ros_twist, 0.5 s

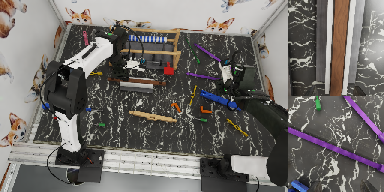R 379 -302 92, 67 0 -74, 24 -95 22, 48. L 380 147 86, 1 -24 -97, -100 -5 0, 46. Camera -33 35 801, 40 3 -92, 8 -100 1

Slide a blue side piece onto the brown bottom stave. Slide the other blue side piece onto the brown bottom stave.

right_twist: {linear: {x: -0.030, y: 0.012, z: 0.021}, angular: {x: -0.18, y: 0.31, z: 0.27}}
right_gripper: {position: 0.048}
left_twist: {linear: {x: -0.013, y: 0.129, z: -0.002}, angular: {x: 0.20, y: -0.03, z: 0.15}}
left_gripper: {position: 0.047}
